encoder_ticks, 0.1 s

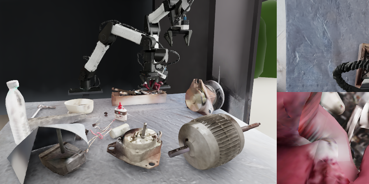R joints 51 125 106 -71 0 -48, 264 100 79, 0 -1 -100, 99 17 0, 44. L joints 12 77 97 -85 6 12, 272 272 310, 44 -1 -90, -1 -100 1, 94. Camera 1408 -282 369, -93 26 -26, 27 96 0
2632,3475,3258,1238,2048,1498,44,2190,2925,3157,1084,2117,2179,94

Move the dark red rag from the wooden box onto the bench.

2631,3471,3364,1124,2053,1503,5,2190,2925,3157,1084,2117,2179,94
